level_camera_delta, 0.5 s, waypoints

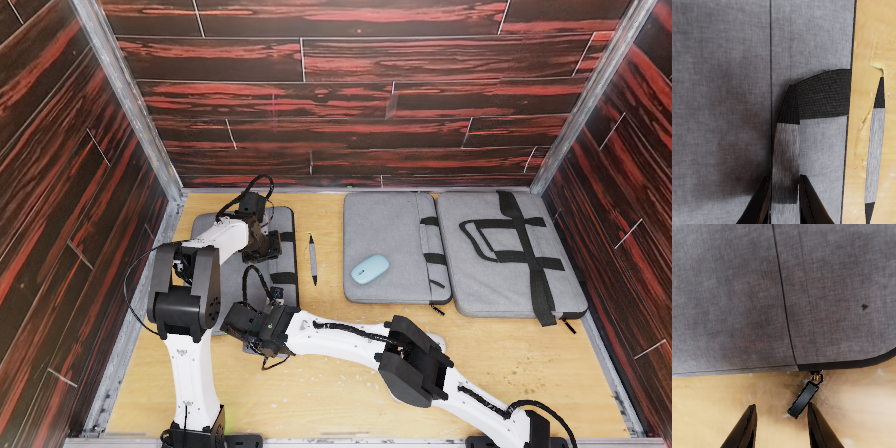R -174 878 358, -24 90 36, 96 27 -3, 38. L -182 861 593, 17 92 35, 97 -22 11, 18. Camera 905, -1 78 63, 100 1 0

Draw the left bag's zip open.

R507508504499501498499 L500500500500500500482
